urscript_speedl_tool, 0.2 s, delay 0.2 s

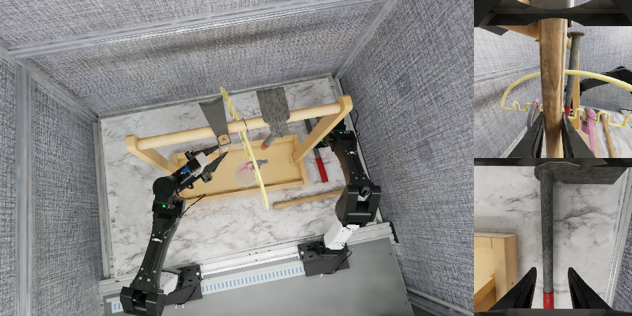R 349 1096 341, -3 95 30, 97 -4 22, 47. L -48 735 193, 81 -16 56, 58 12 -80, 25. Camera 1168, 0 97 23, 100 0 0

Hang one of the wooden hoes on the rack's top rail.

speedl(in_tool([0.000, 0.008, -0.002, 0.01, 0.01, 0.00]), a=5) # right
rq_move(123) # right
speedl(in_tool([0.047, -0.002, -0.002, 0.05, 0.14, 0.12]), a=5) # left
rq_move(255) # left
